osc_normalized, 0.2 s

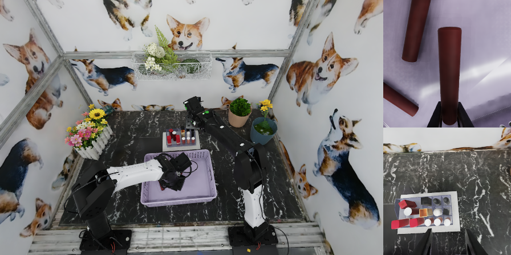R 479 -81 196, 63 7 -77, 2 -100 -8, 40. L 217 24 45, 15 -9 -98, -37 -93 3, 18. Camera -129 -44 889, 64 -2 -77, -3 -100 0

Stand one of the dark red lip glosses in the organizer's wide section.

[-0.105, 0.033, 0.011, 0.086, 0.035, 0.170, 0.13, 0.055, 0.008, 0.081, -0.123, -0.164, -0.023, 0.94]
